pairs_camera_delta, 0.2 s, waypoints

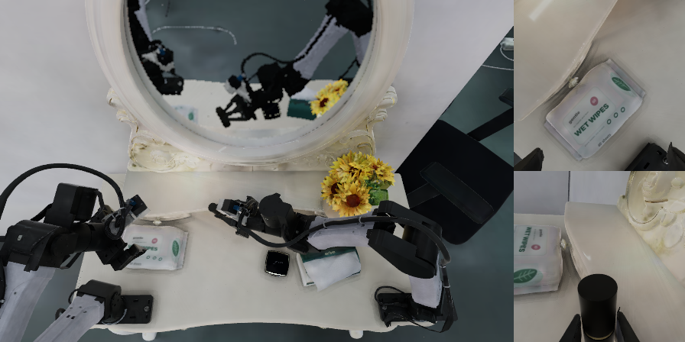R -98 109 858, -90 -16 40, 28 -92 27, 25. L -299 154 749, 31 18 93, 65 67 -35, 92. Camera 928, 1 -49 -87

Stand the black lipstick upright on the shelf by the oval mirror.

R: position x=+20 y=-53 z=-10 rotation rx=-5.9 ry=-7.8 rz=+15.1 grip=-5 | L: position x=+0 y=+0 z=+0 grip=+1
